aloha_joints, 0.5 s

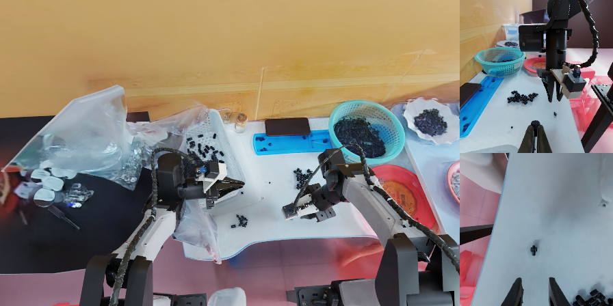R joints 0 91 56 -59 -20 -107, 241 -170 54, -7 34 -94, 96 28 3, 26. L joints -9 89 40 22 77 23, 293 20 182, 6 -99 -10, -100 -6 5, 5. Camera 48 52 844, 46 -2 -89, -6 -100 -1
[-0.157, 1.550, 0.695, 0.392, 1.339, 0.396, 0.06, 0.007, 1.588, 0.974, -1.033, -0.352, -1.861, 0.28]

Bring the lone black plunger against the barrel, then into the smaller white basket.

[-0.148, 1.510, 0.688, 0.387, 1.347, 0.414, 0.02, 0.026, 1.609, 0.935, -1.001, -0.368, -1.835, 0.27]
